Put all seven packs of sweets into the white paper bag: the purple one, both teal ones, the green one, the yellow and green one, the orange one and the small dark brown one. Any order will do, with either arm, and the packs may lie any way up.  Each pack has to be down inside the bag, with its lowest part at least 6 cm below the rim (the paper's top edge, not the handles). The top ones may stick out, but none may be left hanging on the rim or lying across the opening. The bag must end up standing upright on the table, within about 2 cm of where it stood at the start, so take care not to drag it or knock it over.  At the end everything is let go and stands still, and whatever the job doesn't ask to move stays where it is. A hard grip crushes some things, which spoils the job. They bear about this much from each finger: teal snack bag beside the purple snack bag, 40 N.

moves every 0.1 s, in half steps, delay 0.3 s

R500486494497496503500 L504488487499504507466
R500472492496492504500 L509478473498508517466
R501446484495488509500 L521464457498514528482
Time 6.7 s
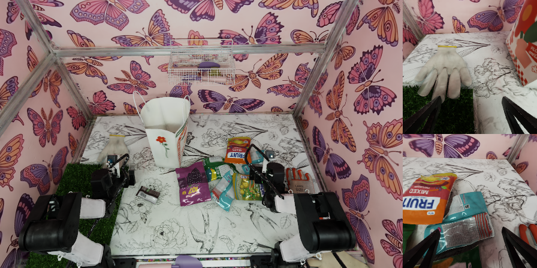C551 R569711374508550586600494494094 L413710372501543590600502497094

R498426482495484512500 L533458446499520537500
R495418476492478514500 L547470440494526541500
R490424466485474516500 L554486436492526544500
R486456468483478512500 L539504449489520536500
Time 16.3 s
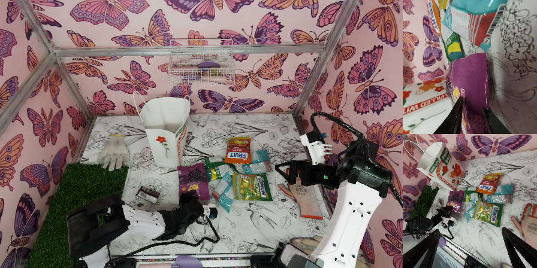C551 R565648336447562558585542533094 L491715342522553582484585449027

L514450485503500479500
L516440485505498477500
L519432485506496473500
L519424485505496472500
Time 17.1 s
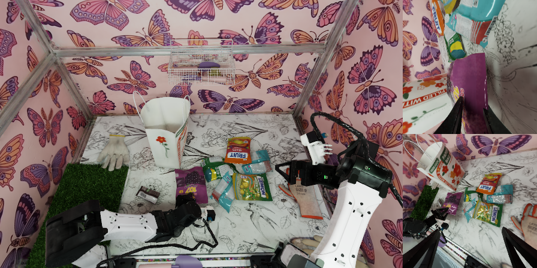C551 R565648336447562558585542533094 L489707336525557578489582444027

L524368486501488452500
L521362487500486450500
L517350488497482448500
L515340490495480444500
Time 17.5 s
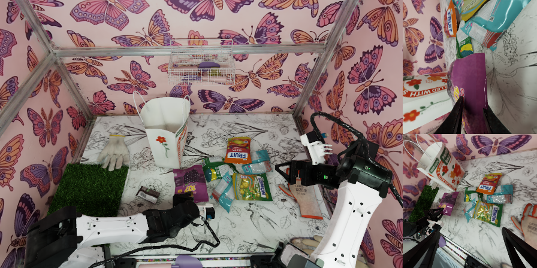C551 R565648336447562558585542533094 L490694333530555578503581442026

L511328494492476441500
L508322497491474439500
L504322504489472438500
L503328508489472438500
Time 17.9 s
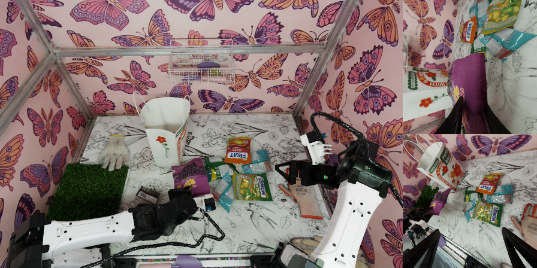C551 R565648336447562558585542533094 L492674332534552578525575439026

L498334517488472440500
L498340523488472440500
L496350540488470442500
L496362545488470442500
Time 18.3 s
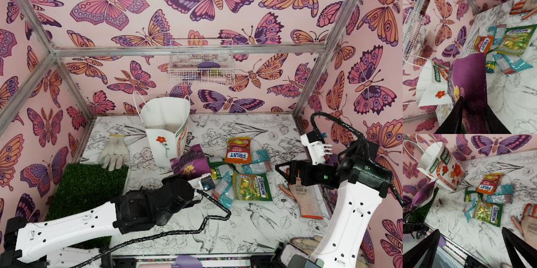C551 R565648336447562558585542533094 L492652332537549579547563438026

L495372555489470444500
L492374561491472442500
L490380570492472441500
L490386575494474439500
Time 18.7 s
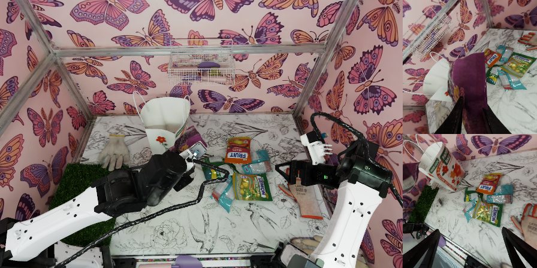C551 R565648336447562558585542533094 L490632339536547581570544443026

L492398582496474439500
L495404588498476441500
L496418589499478442500
L496428586502480445500
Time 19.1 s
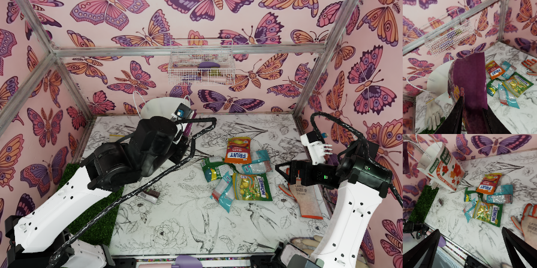C551 R565648336447562558585542533094 L485616354532544584588519456026

L498438569504486452500
L495444570505486453500
L489446574504486452500
L491448563507488457500
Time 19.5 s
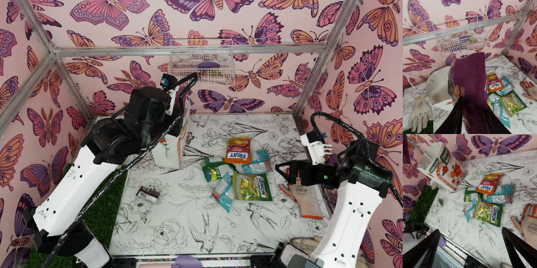C551 R565648336447562558585542533094 L482612367530544585594499467026

L485460557504490460500
L486468550501494463500
L482476549499494466500
L483478544499496469500
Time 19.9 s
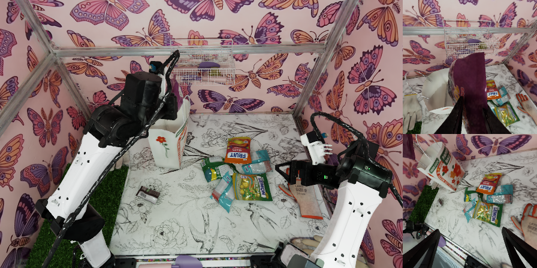C551 R565648336447562558585542533094 L478613376528545585596485476026

L494482533502498474500
L505480527505502480500
L511476524508502483500
L511478526508502486500
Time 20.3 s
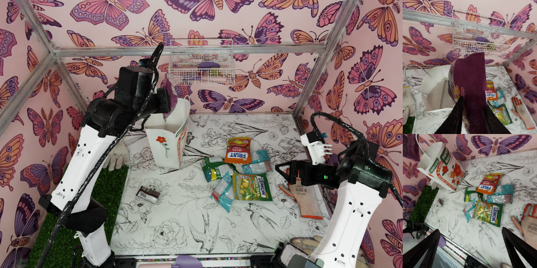C551 R565648336447562558585542533094 L471617382529551581595473483026

L510478528509502487500
L508472527512502490500
L509466525514500488500
L509466525515500490500
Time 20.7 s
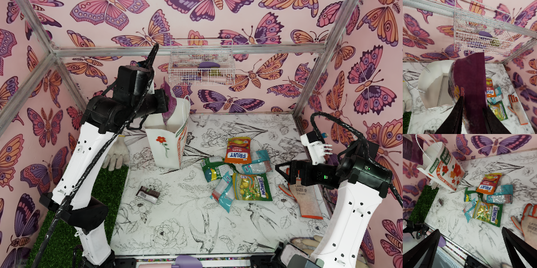C551 R565648336447562558585542533094 L471621383530555578594470485026

L509464525515500490500
L509462525517500491500
L511458524519500491500
L512454522521500489500
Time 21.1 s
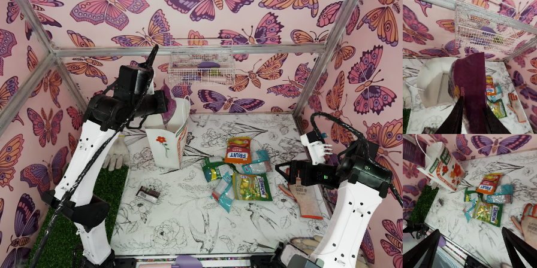C551 R565648336447562558585542533094 L470623383531558576594469486026

L512452519521500489500
L511452521522500491500
L511452521522500491500
L511452521522500491500
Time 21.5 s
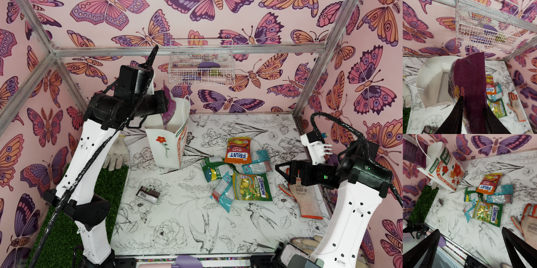C551 R565648336447562558585542533094 L470624384531559575594468486026

L509456519519500491500
L508462515517500494500
L506468511513500495500
L503474508511500497500
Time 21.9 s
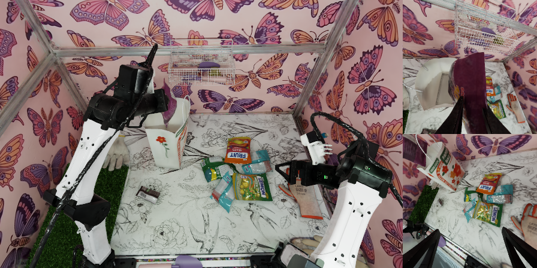C551 R565648336447562558585542533094 L471622385532555577593467485025

L503482506508500497500
L503498506
L501506501
L499506499
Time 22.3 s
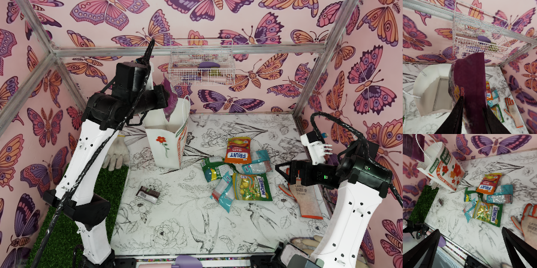C551 R565648336447562558585542533094 L472617386534549580592465483025

L498504496
L498504496
L497502497
L497498494
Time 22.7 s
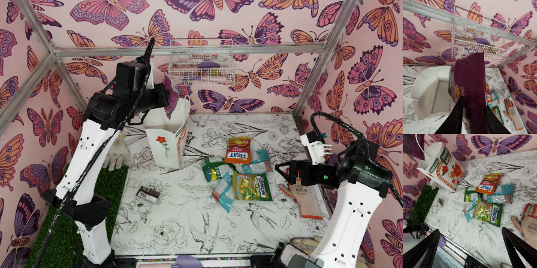C551 R565648336447562558585542533094 L472617387534549580592465483025

L497494494
L497494494
L497492494
L497492494
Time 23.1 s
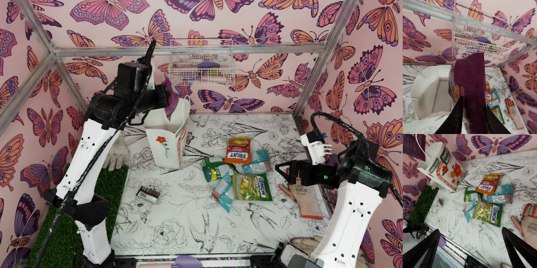C551 R565648336447562558585542533094 L472619387533550580592465483025

L498492496
L498494496500500500504
L499496499
L499496499
hold
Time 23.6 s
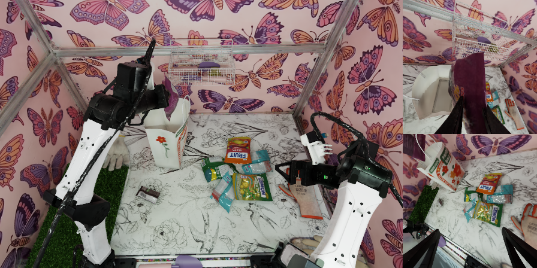C551 R565648336447562558585542533094 L472618387533550580592465483025

L503512503
L504516504
L503514506
L503512506
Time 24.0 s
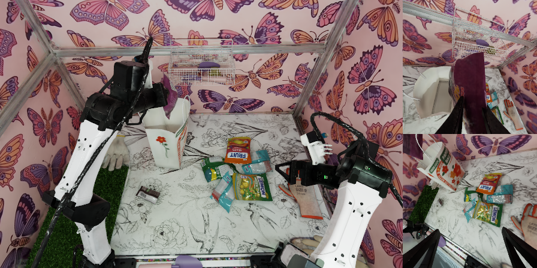C551 R565648336447562558585542533094 L471616386534549581592465483025

L503510506
L504510507
L503508506
L502506504
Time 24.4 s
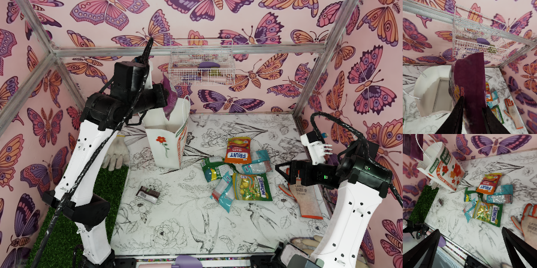C551 R565648336447562558585542533094 L471617386533550580592465483025

hold
hold
hold
L494522503493502504500
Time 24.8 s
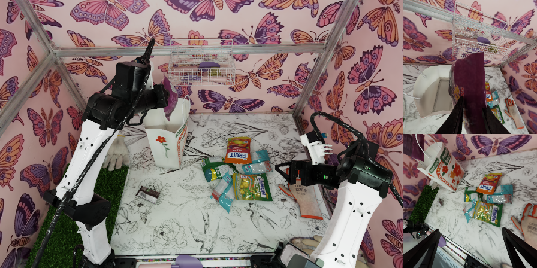C551 R565648336447562558585542533094 L471618386533550580592466483025

L489544506485504508500
L488566519481506512500
L490584532476508514500
L498598534474510517500
L504602531474512517500
L505572515481512512500
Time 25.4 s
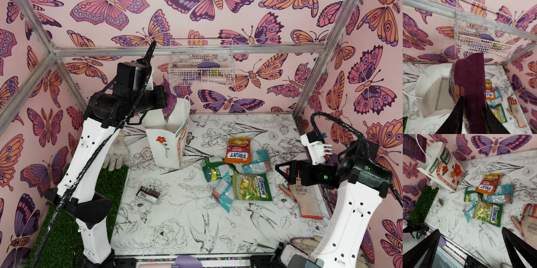C551 R565648336447562558585542533094 L469623389531555577594469485024

L503558508485512510500
L499554507485512510500
L499568513482512513500
L499584516478514515500
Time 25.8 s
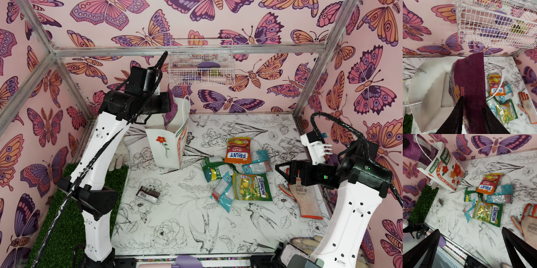C551 R565648336447562558585542533094 L470636394529565570595475484024

L498580514479514513500
L496566510483514512500
L496554507486514509500
L496556507485516510500
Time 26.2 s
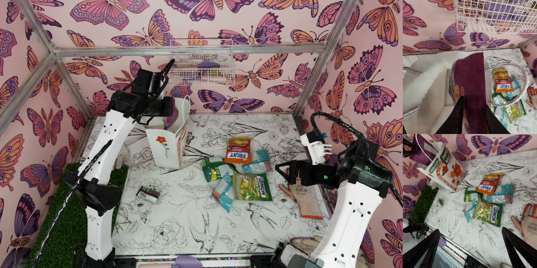C551 R565648336447562558585542533094 L470648398527573563596481480024

L496566507483516509500
L496570507482516511500
L494564503483518509500
L496564502483518509500
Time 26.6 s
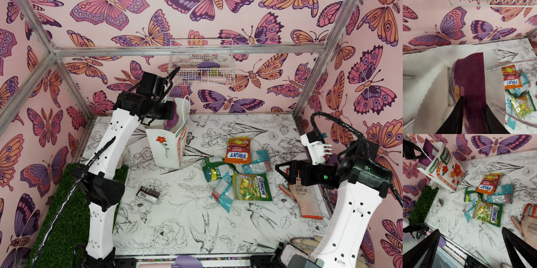C551 R565648336447562558585542533094 L470658401527578556596486475024

L494560500483518509500
L494556497485516508500
L494548495486514506500
L496542493486514503500
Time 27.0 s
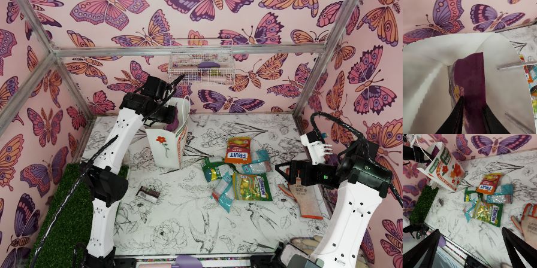C551 R565648336447562558585542533094 L470667403526582550594489468024

L495532490487510502500
L494538492486510503500
L495536490487508502500
L495532490487508502500
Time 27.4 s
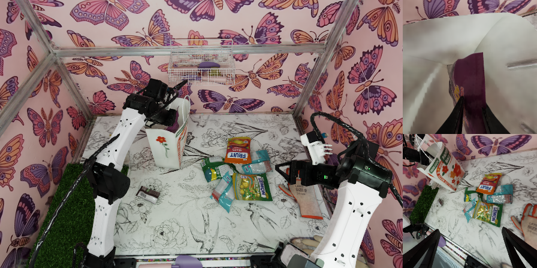C551 R565648336447562558585542533094 L469671404527584547593491464024

L495524487489506500500
L495526490487506499500
L494528489487506499500
L494530489486506501500
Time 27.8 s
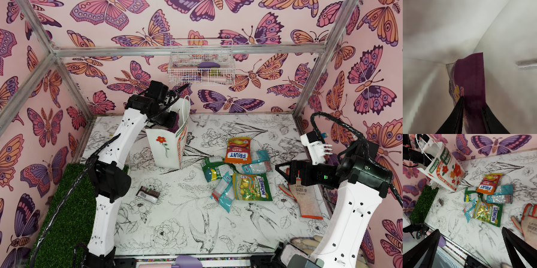C551 R565648336447562558585542533094 L469675405526585545592492461024

L494528489487506502500
L495524487489506500500
L497516486490504499500
L495508485491502497500
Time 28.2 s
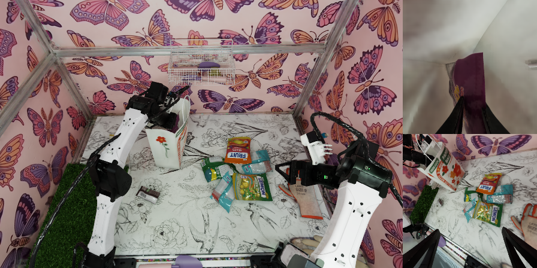C551 R565648336447562558585542533094 L469678405526587543591493459024

L495508485490502496500
L495508485490502496500
L497504486491500497500
L497504486491500497500
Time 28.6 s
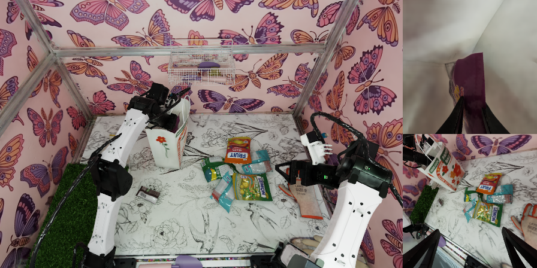C551 R565648336447562558585542533094 L469680405526587541590493458024

L498504487493500499500
L500502492
hold
hold
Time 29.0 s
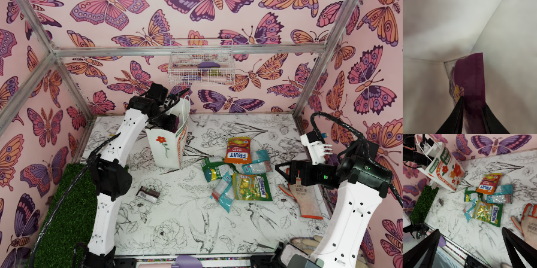C551 R565648336447562558585542533094 L468680404527588538590491457024

hold
L500496503
L500496503
hold
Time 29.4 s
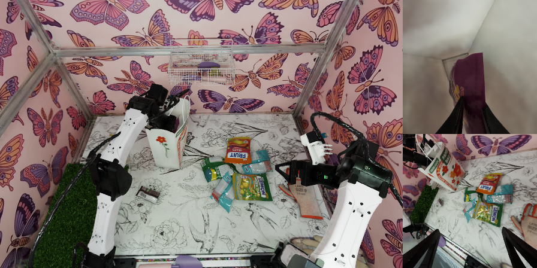C551 R565648336447562558585542533094 L468680403527589537590490457024

hold
hold
L500500503500500500522
L500500503500500500522
L500504500500500500514
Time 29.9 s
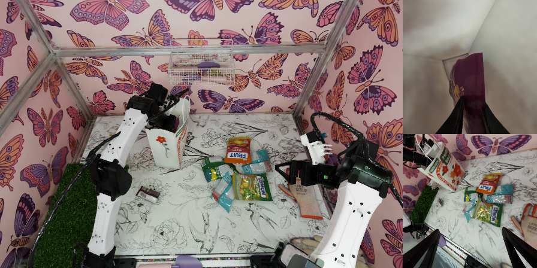C551 R565648336447562558585542533094 L468680403528588538590490457024

L498516496
L498518496
L500506497
L500484497503498500500
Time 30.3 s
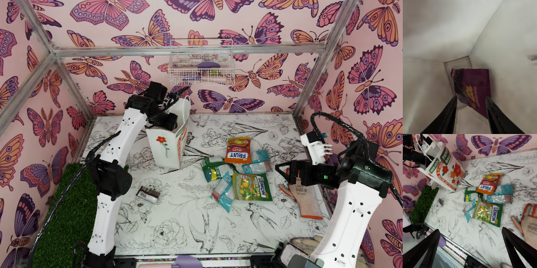C551 R565648336447562558585542533094 L468680404528588538590490457045

L498466496507496498500
L500450494510494498500
L498436493515494498500
L498420490518492498500
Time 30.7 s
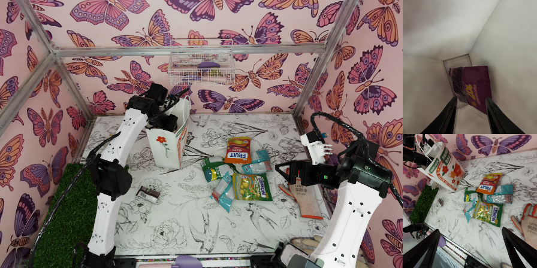C551 R565648336447562558585542533094 L468680404528588538590490458045

L498406487521492498500
L497400486524492498500
L497398486525492499500
L498386479528492499500
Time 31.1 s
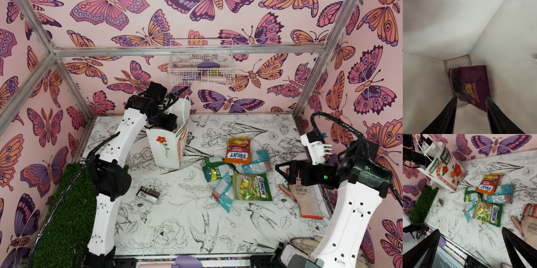C551 R565648336447562558585542533094 L468676403528587541591490460045

L499376475531490499500
L499358463538490500500
L497344453544488500500
L504348443547492505500
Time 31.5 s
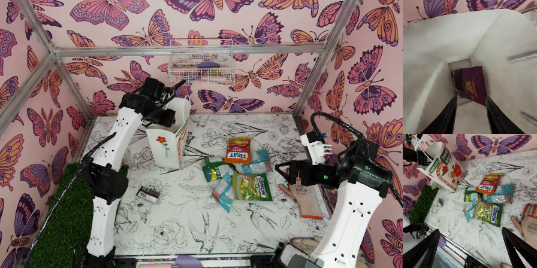C551 R565648336447562558585542533094 L468663401527582550593493463045

L511358439548496510500
L523394440546502515500
L532426442542506520500
L543456447538512524500
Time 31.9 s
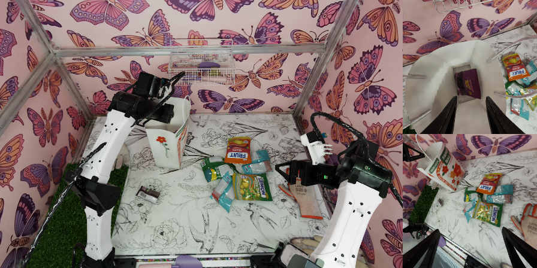C551 R565648336447562558585542533094 L470644391525572565593502463045

L549470453536514526500
L538472467533512520500
L537478469532512519500
L540482469533514517500
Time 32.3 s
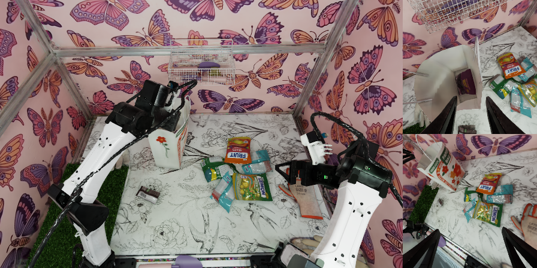C551 R565648336447562558585542533094 L479643380524567570588516454045

L543488466533516520500
L550494464533518520500
L551496466532518519500
L550502467532516519500
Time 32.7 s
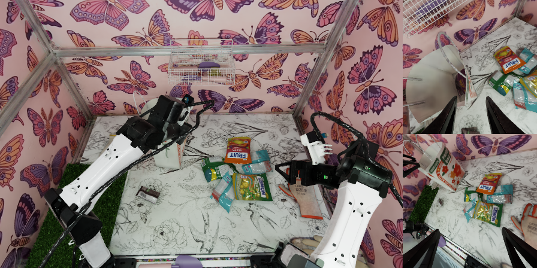C551 R565648336447562558585542533094 L486647374524565572581527448045

L530484482529510510500
L529486481529510510500
L535488478529512510500
L543502469530514514500
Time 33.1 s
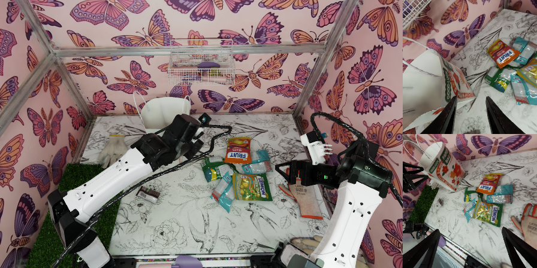C551 R565648336447562558585542533094 L496655366527563573569541440045

L536494473526512510500
L536496476526512510500
L537498477527512509500
L544510473527514512500
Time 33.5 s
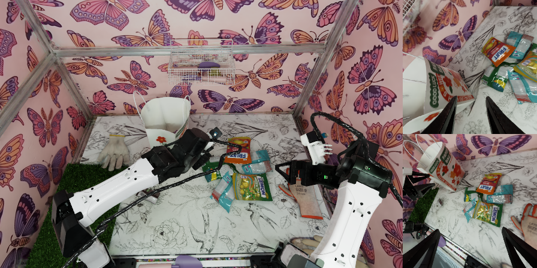C551 R565648336447562558585542533094 L503661361529560575559550437045

L535502478523512510500
L539504479524512509500
L542514479524512512500
L549536474523514516500
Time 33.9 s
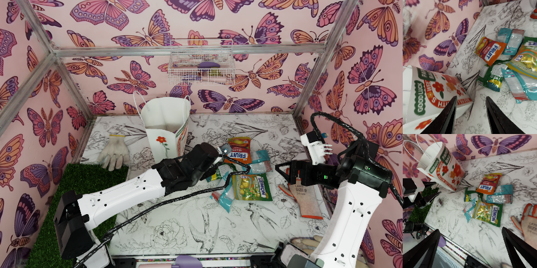C551 R565648336447562558585542533094 L509666356532557575550558435045

L540528480520512513500
L543530480520512513500
L545530479523512513500
L551538474523516516500
